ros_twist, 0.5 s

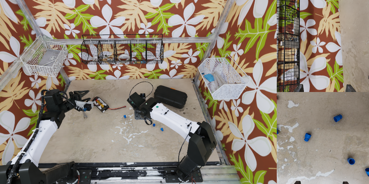R 299 -93 164, 46 0 -89, 1 -100 1, 43. L 368 229 269, 76 -57 -31, -34 6 -94, 44. Camera -124 -64 874, 65 0 -76, -2 -100 -1

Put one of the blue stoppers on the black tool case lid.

right_twist: {linear: {x: -0.011, y: 0.005, z: -0.007}, angular: {x: 0.02, y: 0.01, z: -0.02}}
right_gripper: {position: 0.044}
left_twist: {linear: {x: 0.000, y: 0.000, z: 0.000}, angular: {x: 0.00, y: 0.00, z: 0.00}}
left_gripper: {position: 0.044}
